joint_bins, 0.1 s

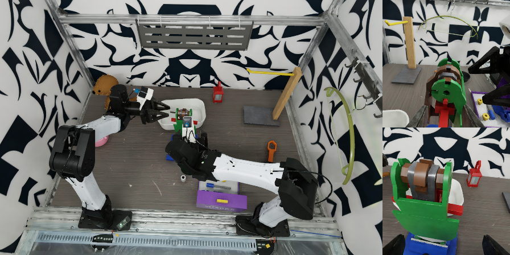R joints 66 86 60 -12 58 29, 285 -19 235, 94 2 -33, 6 -99 8, 78. L joints -8 103 61 34 84 6, 360 80 262, -5 -100 -1, -100 5 2, 37. Camera -169 -36 925, 56 2 -82, 4 -100 0

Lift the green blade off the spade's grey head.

130 137 139 123 129 133 221 128 128 128 128 128 128 106
